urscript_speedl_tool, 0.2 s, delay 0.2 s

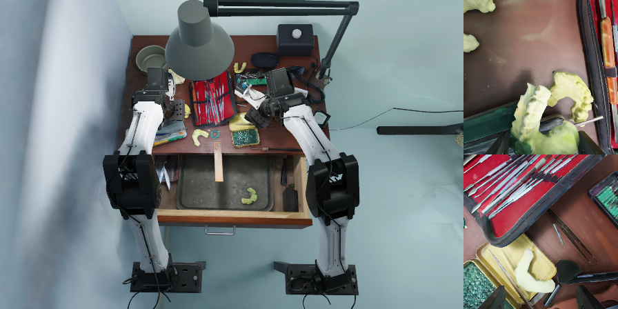R 60 844 445, -42 83 36, 58 -6 82, 62. L -214 868 454, 0 93 36, 100 1 -2, 60. Camera 916, -1 94 33, 100 1 0

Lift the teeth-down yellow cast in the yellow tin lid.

speedl(in_tool([0.000, 0.000, 0.000, 0.00, 0.00, 0.00]), a=5) # right
rq_move(86) # right
speedl(in_tool([-0.134, 0.040, -0.047, -0.16, -0.02, 0.35]), a=5) # left
rq_move(203) # left
